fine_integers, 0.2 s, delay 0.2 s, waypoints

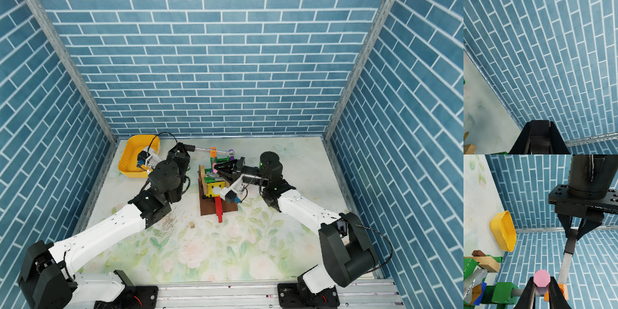R 334 -6 284, 29 96 -5, 5 4 100, 14. L 378 118 347, 100 1 -5, 5 -35 93, 18. Camera -126 -45 914, 64 -1 -77, -2 -100 0
33447,-613,28438,3492,21274,20314,1412,37794,11817,34701,15113,10550,14489,1775

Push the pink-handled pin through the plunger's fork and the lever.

33436,-431,30576,2720,20794,20763,0,37743,11891,34688,15190,10489,14554,0
